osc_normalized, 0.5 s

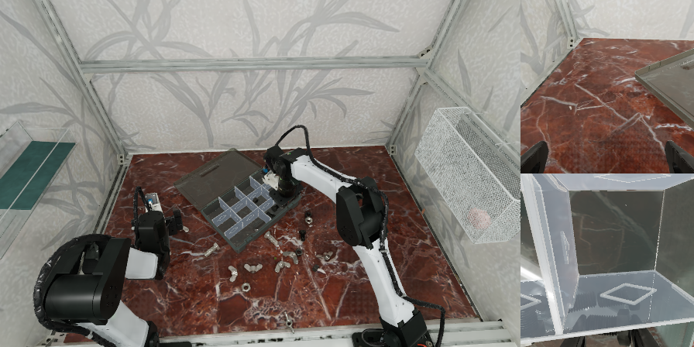R 442 -74 32, 16 -2 -99, 62 -77 12, 35. L 384 342 81, 90 27 -35, 27 -96 -7, 93. Camera -120 36 816, 67 -3 -74, -5 -100 0

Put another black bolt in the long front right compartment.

[0.004, 0.000, 0.010, 0.001, -0.005, 0.001, -0.07, 0.000, 0.000, 0.000, 0.000, 0.000, 0.000, -1.00]
